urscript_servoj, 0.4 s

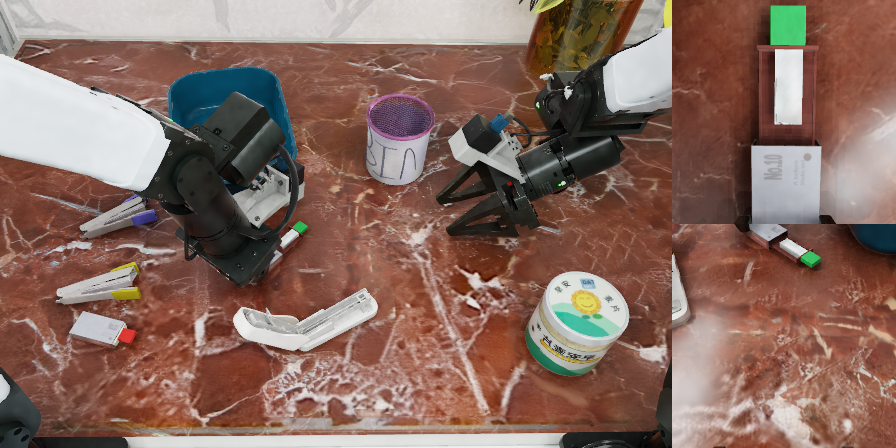R joints 5 113 59 -37 -58 -91, 300 -136 49, -9 84 -53, 100 9 -1, 50. L joints -40 92 43 -24 -1 0, 241 110 19, 24 -19 -95, -63 -77 -1, 30. Camera -164 24 571, 65 -2 -76, -1 -100 2
servoj([0.0844, 1.9803, 1.0372, -0.6529, -1.0046, -1.5804]) # right
rq_move(120) # right
servoj([-0.6909, 1.6034, 0.7584, -0.4121, -0.0140, -0.0019]) # left
rq_move(173) # left

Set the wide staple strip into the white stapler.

servoj([-0.7014, 1.6112, 0.7304, -0.3183, -0.0081, -0.0161]) # left
rq_move(180) # left
